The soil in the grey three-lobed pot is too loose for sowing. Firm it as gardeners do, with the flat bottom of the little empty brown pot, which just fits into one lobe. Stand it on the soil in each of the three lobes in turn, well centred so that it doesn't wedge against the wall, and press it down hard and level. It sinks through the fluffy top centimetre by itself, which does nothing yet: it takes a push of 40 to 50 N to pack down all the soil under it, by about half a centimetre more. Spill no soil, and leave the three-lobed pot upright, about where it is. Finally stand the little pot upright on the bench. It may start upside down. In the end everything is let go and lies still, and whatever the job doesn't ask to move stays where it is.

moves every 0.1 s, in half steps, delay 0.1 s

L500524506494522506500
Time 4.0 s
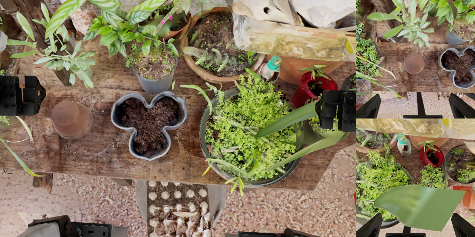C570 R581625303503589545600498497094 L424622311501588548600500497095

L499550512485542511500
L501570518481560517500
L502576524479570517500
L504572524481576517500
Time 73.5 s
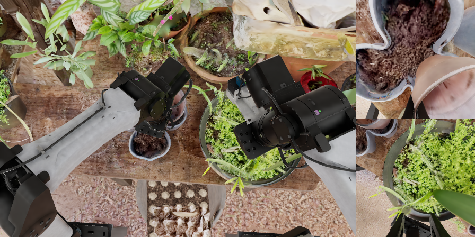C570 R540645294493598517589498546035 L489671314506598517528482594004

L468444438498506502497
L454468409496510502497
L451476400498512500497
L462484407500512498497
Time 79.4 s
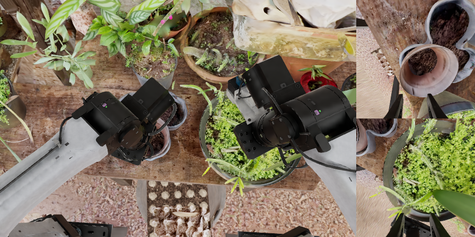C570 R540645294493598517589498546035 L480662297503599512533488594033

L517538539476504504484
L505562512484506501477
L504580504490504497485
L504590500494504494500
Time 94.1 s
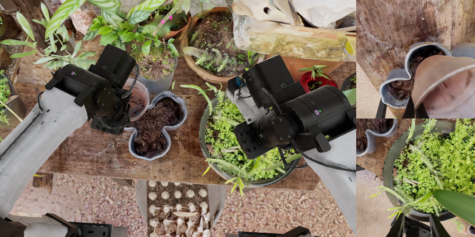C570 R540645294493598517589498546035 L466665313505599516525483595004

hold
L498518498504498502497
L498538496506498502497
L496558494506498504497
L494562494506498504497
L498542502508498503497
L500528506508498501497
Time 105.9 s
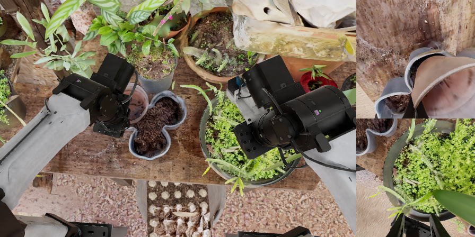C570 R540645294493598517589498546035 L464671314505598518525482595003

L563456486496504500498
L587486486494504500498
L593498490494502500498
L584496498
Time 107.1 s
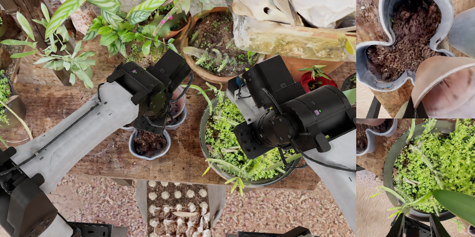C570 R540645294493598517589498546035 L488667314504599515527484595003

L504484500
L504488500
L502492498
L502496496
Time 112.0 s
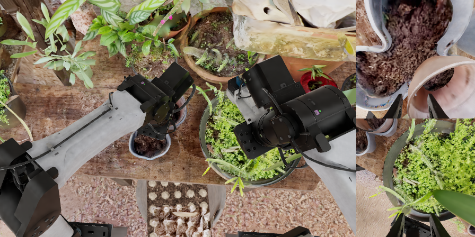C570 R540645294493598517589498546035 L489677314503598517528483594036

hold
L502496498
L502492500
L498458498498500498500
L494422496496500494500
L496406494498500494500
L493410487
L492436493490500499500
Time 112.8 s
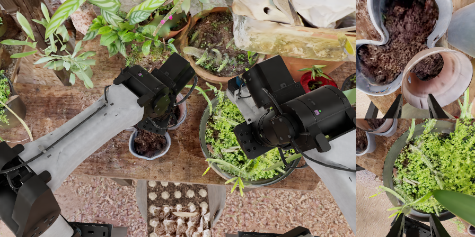C570 R540645294493598517589498546035 L490669315504598518529482594036

L496456504482500503500
L502484536474500506494
L504514556465500510494
L502540552465500510481
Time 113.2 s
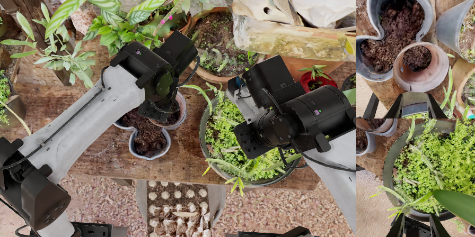C570 R540645294493598517589498546035 L492661321504599514528486595032

L500550534469502508484
L496568504478502504477
L497584492486502501485
L497592490492500499500
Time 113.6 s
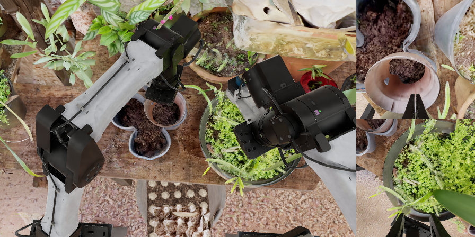C570 R540645294493598517589498546035 L493671328499600501529499596002

L504590500
L511570511505498492500
L513564513505498492500
L511558511503498492500
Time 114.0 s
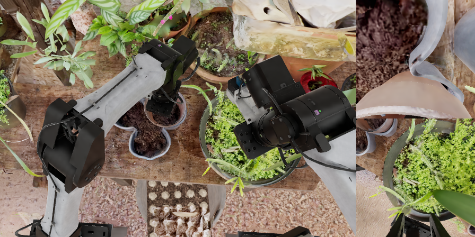C570 R540645294493598517589498546035 L491685326497600498529503596000

L509556509500498494500
L506570504
L504586502
L502614500
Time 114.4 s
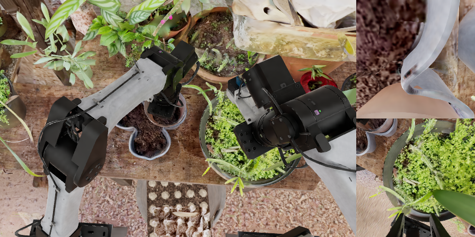C570 R540645294493598517589498546035 L492689327498600500529501596000

L504640500
L504666500494498500500
L506688504494498500500
L506708504494498500500
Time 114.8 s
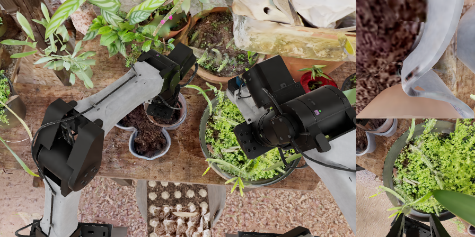C570 R540645294493598517589498546035 L492690327501600503529497596000

L506736504492498499500
L506738504492498499500
L506740504492498501500
L504740504492498501500
L504740504492498501500
L506740504492498501500
L506740504492498501500
L504740504492498501500
L504740504492498501500
L504740504492498501500
L506740504492498501500
L504740504492498501500
L504740504492498501500
L504740504492498501500
L504740504492498501500
L504740504492498501500
L504740504492498501500
L504740504492498501500
L504740504492498501500
L504694504492498501500
L504648504492498501500
L504604504492498501500
L504558504492498501500
L504516504492498501500
L502480500490498501500
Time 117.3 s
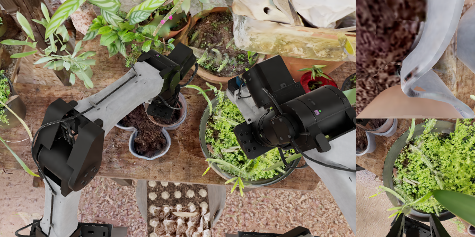C570 R540645294493598517589498546035 L492690327500600502529498596000

L502440496492498501514
L503398492494498500510
L495380482494498500534
L490384471492498501524
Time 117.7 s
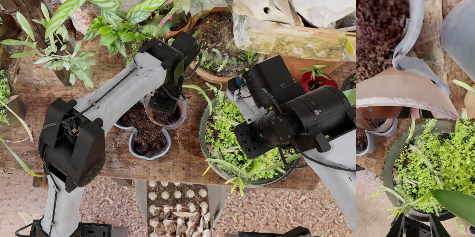C570 R540645294493598517589498546035 L494681330501600503529497596017

L486410465490498503514
L486426467490498503500
L488456471490498503500
L490476475490498503500
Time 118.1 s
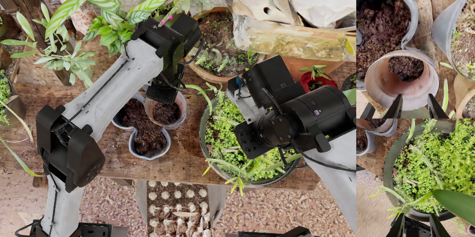C570 R540645294493598517589498546035 L494668329501600503529497596036

L491490479492498501500
L495494484494498502500
L499496488
L499494488
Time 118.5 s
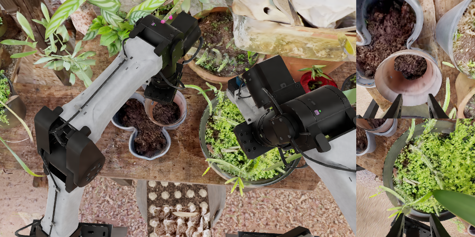C570 R540645294493598517589498546035 L493666328499600501529500596036

L499494490
L501496492
L502496496
L502496498
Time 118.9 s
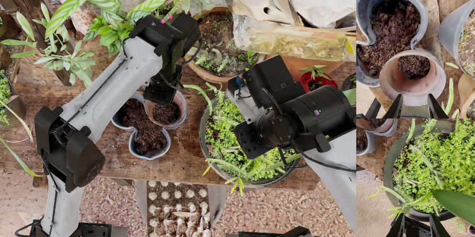C570 R540645294493598517589498546035 L492666327499600499529502596036

L502496498
L502496500
L502496500
L500496500
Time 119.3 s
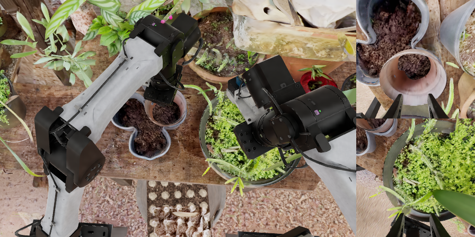C570 R540645294493598517589498546035 L492666326499600498528502596036

L500496500
L500496500
L500496500
L500496500
L500496500
L487494457517500493500
L472494414531500488500
L472494412535500488500
L497490462543498483500
L516534523533496488500
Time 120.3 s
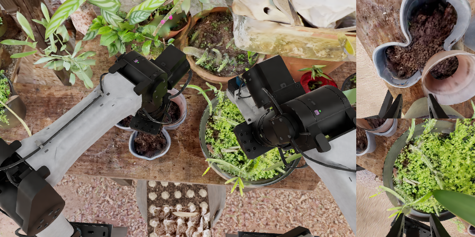C570 R540645294493598517589498546035 L486664309502600505530494595036

L515584543516496497500
L513592547510496501500
L511586543508498501500
L508562535508498501500
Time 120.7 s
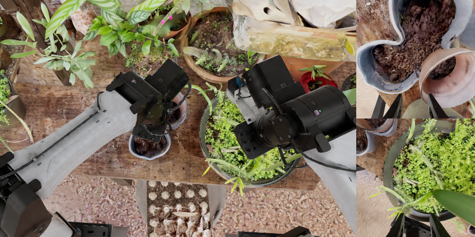C570 R540645294493598517589498546035 L488672310506599513529486595036

L504544532506498500500
L500532528506498502480
L495528522502498504480
L491528515502498506489
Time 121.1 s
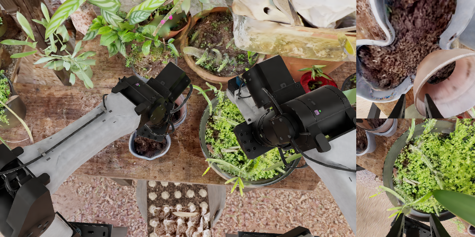C570 R540645294493598517589498546035 L490675312508598516529482594022

L489528513500498506500
L489528513500498506500
L489528513500498506500
L491524511500498506484
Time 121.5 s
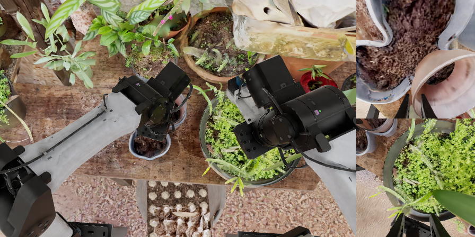C570 R540645294493598517589498546035 L490676313508598516528482594017

L493514508500500504484
L498502504
hold
L498498502
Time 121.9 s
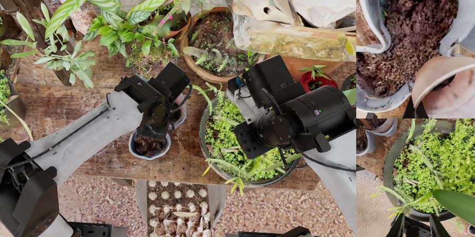C570 R540645294493598517589498546035 L489678314506599516528483594003

L498496502
L498468502
L498440502
L496418500
L494406494
L479430460498504502498
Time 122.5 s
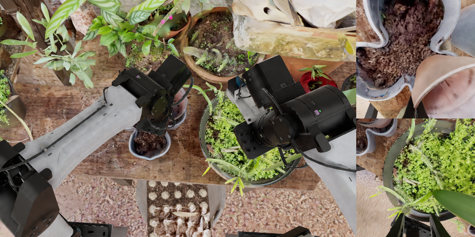C570 R540645294493598517589498546035 L490672315506598517528482594003

L463450429498506502498
L452468407498508502498
L453476399500510500498
L464482409502512498498
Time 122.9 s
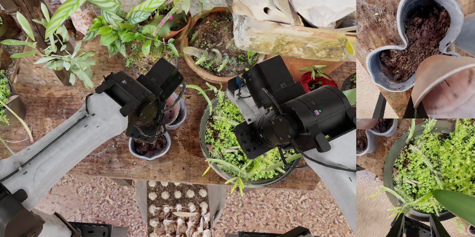C570 R540645294493598517589498546035 L484667307504599515529484594003

L471488422502510498498
L480490443502506496498
L487488457502506496498
L494488474
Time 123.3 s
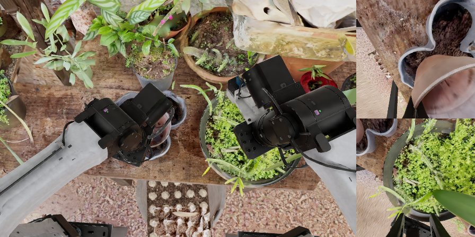C570 R540645294493598517589498546035 L478667296504599515534484593003

L501486484
L503486488
L505486488
L505486490
L503486490
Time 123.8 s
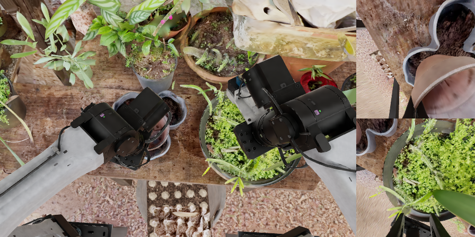C570 R540645294493598517589498546035 L478667294505599515534484593003

L503488492
L501492492
L500498494
hold
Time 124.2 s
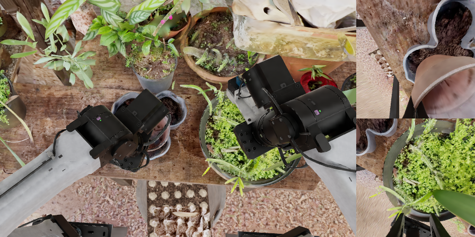C570 R540645294493598517589498546035 L478665293506598517535482592003

hold
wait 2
L502520496
L503540492
L504554494
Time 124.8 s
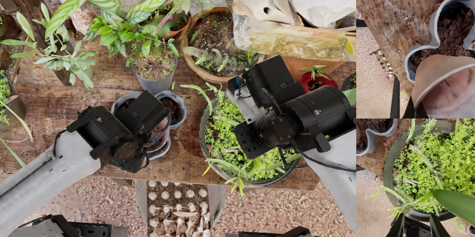C570 R540645294493598517589498546035 L477667292505599515535484592003

L510552503
L515536513506498494498
L513528511504500494498
L511516509
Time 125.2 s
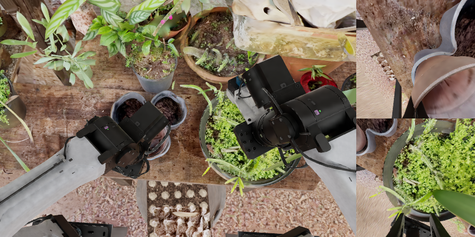C570 R540645294493598517589498546035 L477674291504599515535485592003

L509510509
L509506509
L508506507
L506506504
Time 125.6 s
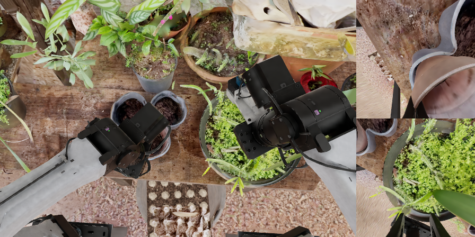C570 R540645294493598517589498546035 L478675292506598516535483592003

L504506502
L502504500
hold
hold
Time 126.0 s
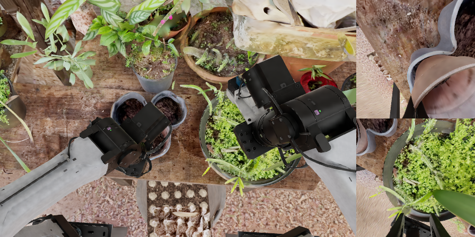C570 R540645294493598517589498546035 L478676292506598516535483592003

hold
L498504500
L498508500
L498508500500500502534
L500506500500500500534
L500498502500500500523
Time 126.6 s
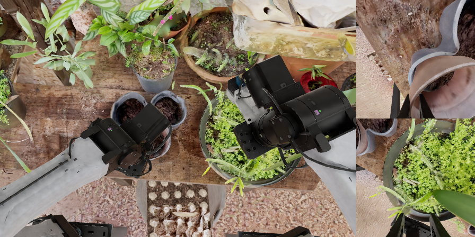C570 R540645294493598517589498546035 L478677292506599516535483592024

L500494500
L496460498
L492426495
L492406497
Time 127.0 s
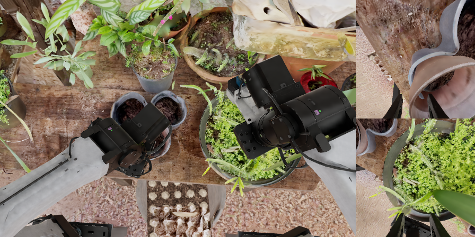C570 R540645294493598517589498546035 L478676292506599515535483592036

L490404493
L488434497492500503500
L490460503483500509500
L502486534475500512494
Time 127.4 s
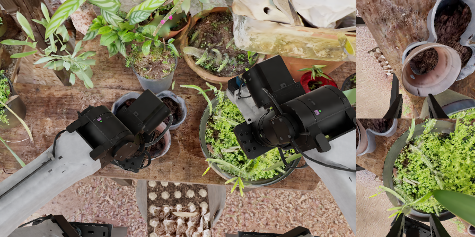C570 R540645294493598517589498546035 L479663293508598516534482592036

L510504559469502514494
L512524561473502512481
L509536547477504508484
L501560516486506505477
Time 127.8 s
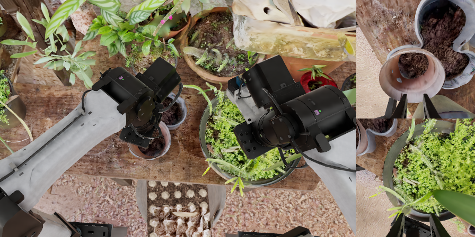C570 R540645294493598517589498546035 L482666304501600504533496594019

L500578504492504501485
L498586500
L500590506
L505578514
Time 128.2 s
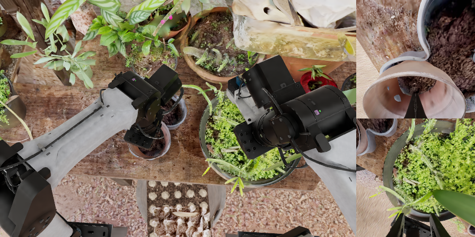C570 R540645294493598517589498546035 L481678303498600497535504594000

L507566517504500496500
L507556517506500496500
L505550512
L503568510
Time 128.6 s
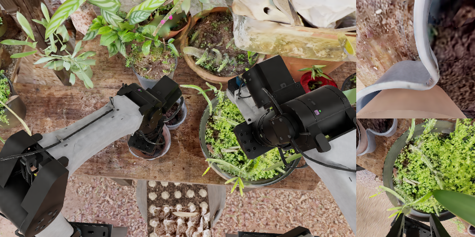C570 R540645294493598517589498546035 L482689304499600497535503594000

L499598508
L499630508
L503656512
L503654512
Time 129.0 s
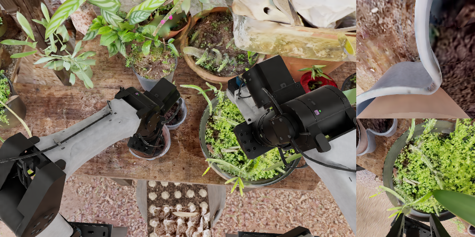C570 R540645294493598517589498546035 L482690304501600500535500594000

L503654512
L503654512
L503654512
L503654512
L503654512
L503654512
L503654512
L503654512
L503654512
L503654512
L503654512
L503654512
L503654512
L503654512
L503654512
L503608512
L503562512
L503516512
L503470512
L500436504498500502514
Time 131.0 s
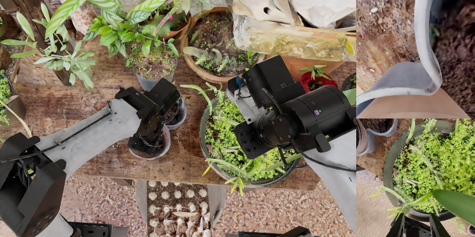C570 R540645294493598517589498546035 L482690304501600500535500594000

L500396502498500502510
L496378496498500502533
L489374485496500504524
L482398475494500504514
